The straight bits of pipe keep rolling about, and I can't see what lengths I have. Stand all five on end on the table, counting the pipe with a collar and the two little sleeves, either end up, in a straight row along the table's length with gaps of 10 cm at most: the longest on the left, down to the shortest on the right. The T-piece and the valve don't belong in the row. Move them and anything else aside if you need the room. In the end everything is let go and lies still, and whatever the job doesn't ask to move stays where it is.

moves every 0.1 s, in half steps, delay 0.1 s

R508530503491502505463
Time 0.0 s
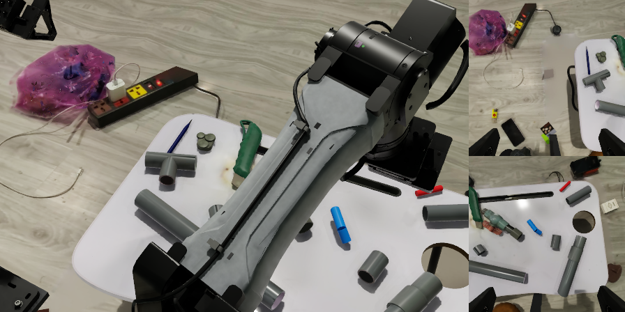C549 R543637363522589540588499453095 L423635427524587544588499453095

R515558506483506510463
R517566508479506513481
R521576509477508513500
R523576509479510513500
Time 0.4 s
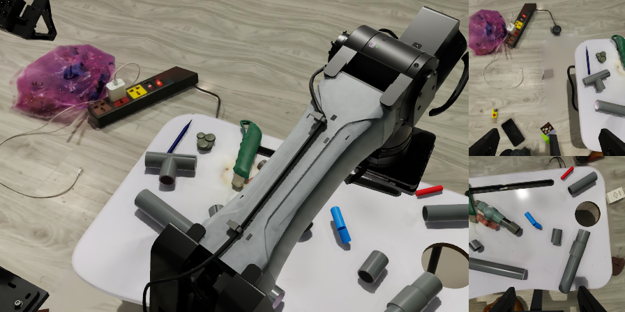C549 R544645363517593532588500452058 L423635427524587544588499453095

R523580507477510513500
R525586509475510513500
R526588511475512513500
R525586509475512513500
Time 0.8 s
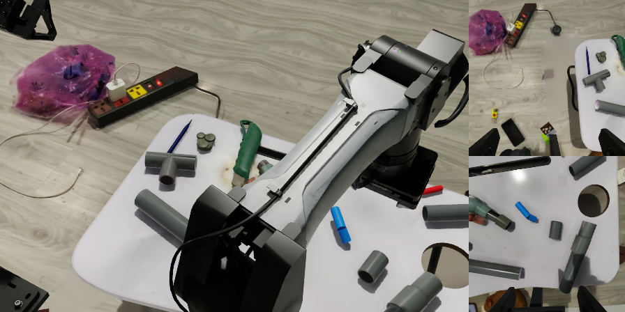C549 R547658364510598519586501449058 L423635427524587544588499453095

R525586507475512513500
R523586505476512515500
R521586503476512515500
R519588504474512517500
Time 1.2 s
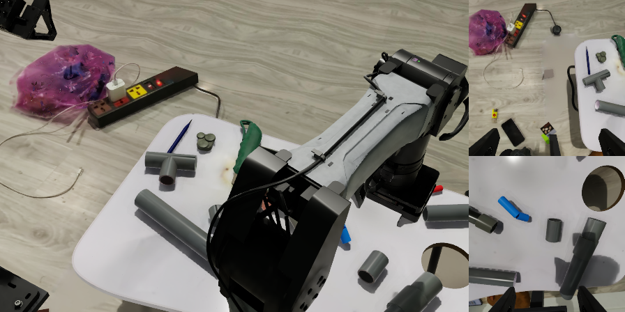C549 R551671367503600506584501445058 L423635427524587544588499453095

R518582500476512515500
R516572498478510515500
R514554498481510510500
R512542499485508508500
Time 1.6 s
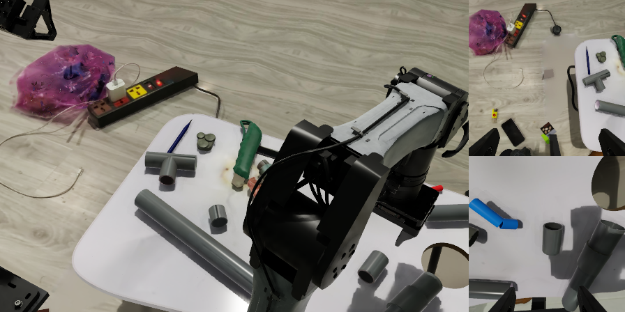C549 R554685368494600493581501442058 L423635427524587544588499453095

R510530501489506505500
R508524499491506505500
R508518497493506505500
R508518497493504505500
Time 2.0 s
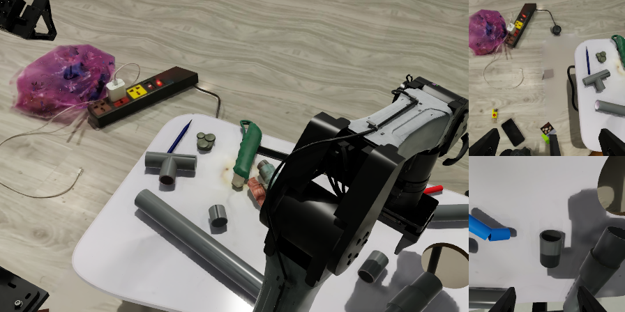C549 R555691368491599489580501440058 L423635427524587544588499453095

R506516497493504505500
R506518497493504505500
R504518498491504505500
R503512496492504503500
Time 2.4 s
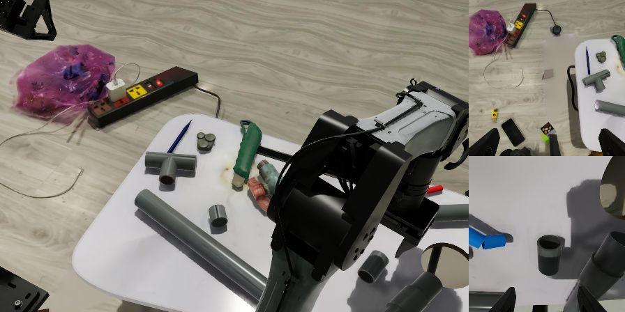C549 R556694368489598486579501439058 L423635427524587544588499453095

R501506496494504503500
R499500494
R499500494
R499500494
